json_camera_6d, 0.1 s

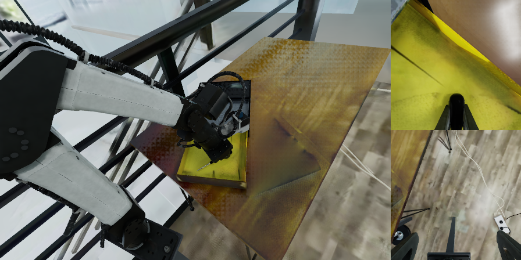R 497 -28 122, 34 27 90, 91 15 -39, 94. L 91 71 545, 52 46 72, 44 58 -69, 15. Camera 473, -20 -68 -70
{"right": {"position": [0.497, -0.028, 0.122], "rotation": [0.244, -0.951, 0.191, 0.908, 0.155, -0.390], "gripper": 0.094}, "left": {"position": [0.091, 0.071, 0.545], "rotation": [0.735, -0.671, -0.099, 0.436, 0.580, -0.689], "gripper": 0.015}}

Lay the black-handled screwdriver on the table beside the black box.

{"right": {"position": [0.497, -0.028, 0.122], "rotation": [0.244, -0.951, 0.191, 0.908, 0.155, -0.390], "gripper": 0.094}, "left": {"position": [0.081, 0.046, 0.521], "rotation": [0.739, -0.668, -0.094, 0.435, 0.578, -0.690], "gripper": 0.008}}
